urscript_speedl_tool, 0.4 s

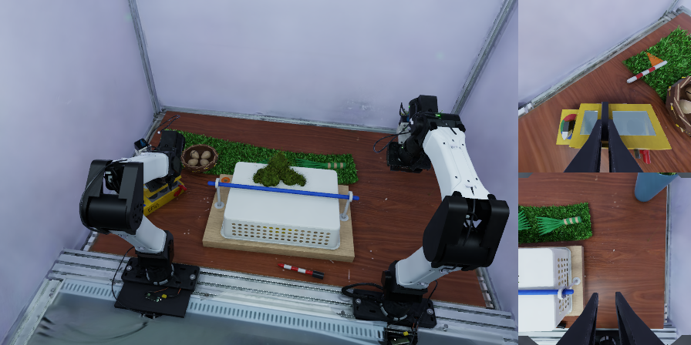R 384 657 684, 6 90 43, 99 0 -14, 26. L -316 790 761, -49 72 49, 71 0 71, 10. Camera 882, 1 71 71, 100 -1 0

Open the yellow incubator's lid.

speedl(in_tool([0.000, 0.000, 0.000, 0.00, 0.00, 0.00]), a=5) # right
rq_move(183) # right
speedl(in_tool([0.040, 0.000, 0.024, 0.01, -0.73, -0.01]), a=5) # left
rq_move(236) # left
